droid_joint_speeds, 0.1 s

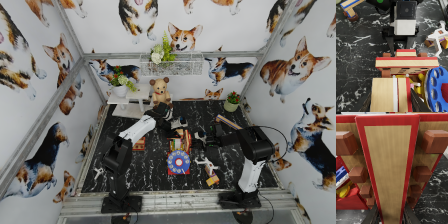R joints 10 111 45 11 -72 -54, 304 -84 66, -1 97 -26, 100 1 0, 31. L joints -30 107 86 -43 39 51, 328 -5 163, 0 -71 -70, -100 1 0, 47. Camera -130 71 884, 65 -2 -76, -3 -100 0

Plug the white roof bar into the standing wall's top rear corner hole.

[0.00, 0.00, 0.00, 0.00, 0.00, 0.00, 1.00, 0.00, 0.01, 0.02, 0.00, 0.00, 0.00, 0.98]
